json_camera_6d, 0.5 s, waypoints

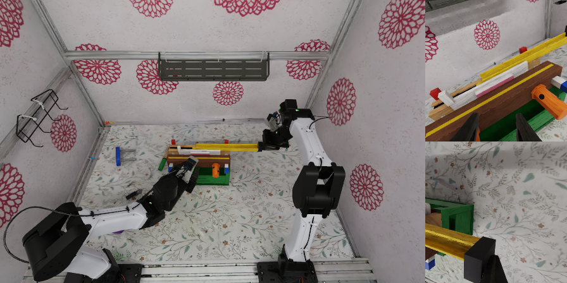R 216 23 884, -33 40 85, 94 14 30, 0. L -79 95 817, 39 -57 72, 86 51 -7, 45. Camera 881, -1 -64 -77
{"right": {"position": [0.216, 0.023, 0.884], "rotation": [0.004, -0.904, 0.427, 0.944, 0.145, 0.296], "gripper": 0.000}, "left": {"position": [-0.079, 0.095, 0.817], "rotation": [0.332, -0.647, -0.686, 0.858, 0.509, -0.065], "gripper": 0.045}}

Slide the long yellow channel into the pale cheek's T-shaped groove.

{"right": {"position": [0.198, 0.022, 0.882], "rotation": [0.010, -0.909, 0.417, 0.942, 0.149, 0.302], "gripper": 0.000}, "left": {"position": [-0.079, 0.095, 0.817], "rotation": [0.333, -0.649, -0.684, 0.858, 0.510, -0.066], "gripper": 0.046}}
